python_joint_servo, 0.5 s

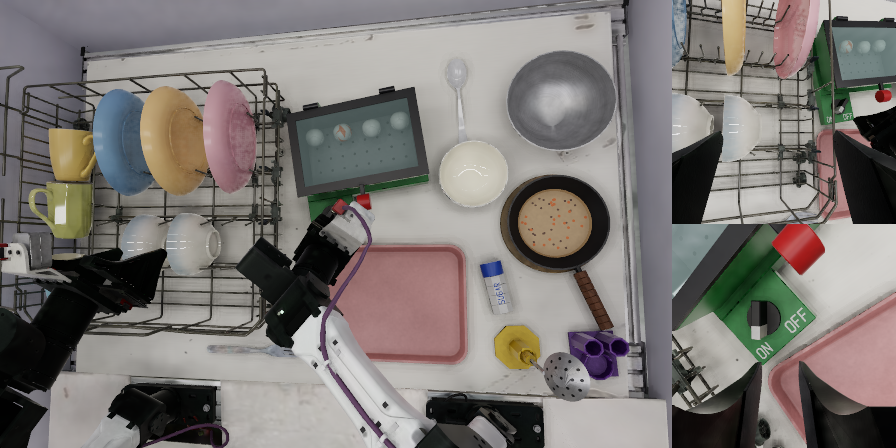R joints 48 106 79 -44 36 81, 325 -47 110, 61 -19 -77, -55 -80 -24, 29. L joints -21 59 68 -39 -9 -24, 297 201 306, 85 -17 -51, -2 -96 29, 89. Camera 288 -206 876, 8 19 -98, 0 -98 -19
right.servo_j([0.843, 1.848, 1.372, -0.765, 0.626, 1.422])
right.gripper.move(0.029)
left.servo_j([-0.372, 1.036, 1.183, -0.678, -0.150, -0.424])
left.gripper.move(0.089)

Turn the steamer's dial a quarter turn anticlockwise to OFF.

right.servo_j([0.858, 1.950, 1.497, -0.830, 0.617, 1.465])
right.gripper.move(0.028)
